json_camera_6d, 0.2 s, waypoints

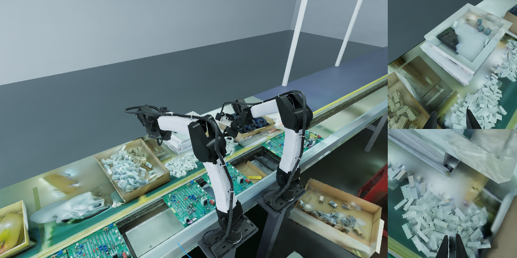R 167 30 1250, -50 45 74, 37 -66 65, 7. L -141 25 1094, 12 14 98, 99 9 -14, 33. Camera 824, 0 -83 -56
{"right": {"position": [0.167, 0.030, 1.250], "rotation": [-0.783, -0.600, -0.167, 0.368, -0.662, 0.653], "gripper": 0.007}, "left": {"position": [-0.141, 0.025, 1.094], "rotation": [0.110, -0.986, 0.125, 0.986, 0.093, -0.136], "gripper": 0.033}}

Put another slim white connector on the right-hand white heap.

{"right": {"position": [0.171, 0.071, 1.274], "rotation": [-0.792, -0.601, -0.110, 0.389, -0.635, 0.667], "gripper": 0.001}, "left": {"position": [-0.141, 0.025, 1.094], "rotation": [0.110, -0.986, 0.125, 0.986, 0.092, -0.135], "gripper": 0.032}}
